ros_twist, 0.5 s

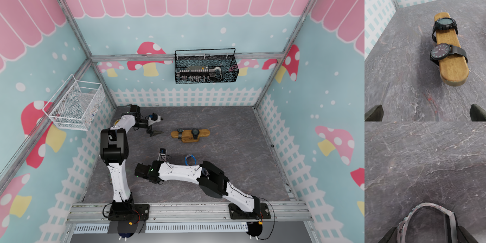R 229 142 42, 61 -8 -79, -12 -99 1, 64. L 461 165 120, 14 -90 -40, -98 -6 -21, 92. Camera -112 34 888, 62 0 -78, -1 -100 0

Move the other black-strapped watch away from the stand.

right_twist: {linear: {x: -0.001, y: -0.003, z: -0.023}, angular: {x: 0.00, y: 0.00, z: 0.00}}
right_gripper: {position: 0.052}
left_twist: {linear: {x: 0.000, y: 0.000, z: 0.000}, angular: {x: 0.00, y: 0.00, z: 0.00}}
left_gripper: {position: 0.094}
